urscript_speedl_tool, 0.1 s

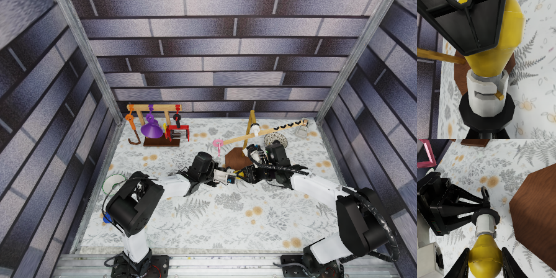R 132 775 441, -74 60 30, 65 52 56, 38. L 61 816 478, 64 57 52, -8 72 -69, 13. Camera 893, 0 78 63, 100 0 0

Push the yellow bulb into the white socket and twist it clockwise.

speedl(in_tool([-0.014, -0.004, 0.010, 0.21, -0.01, 0.60]), a=5) # right
rq_move(255) # right
speedl(in_tool([0.000, 0.000, 0.000, 0.00, 0.00, 0.00]), a=5) # left
rq_move(255) # left
